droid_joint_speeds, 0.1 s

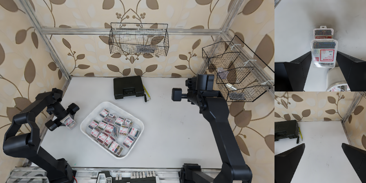R joints -1 71 75 -45 0 0, 356 -313 283, 77 -2 -64, -3 -100 0, 86. L joints 15 100 71 -63 -1 -39, 288 385 64, -5 0 -100, 81 -58 -4, 47. Camera -57 -56 791, 64 1 -77, 1 -100 0

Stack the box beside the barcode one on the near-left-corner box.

[0.00, 0.00, 0.00, 0.00, 0.00, 0.00, 0.00, 0.04, 0.05, 0.05, 0.00, 0.00, 0.03, 0.54]
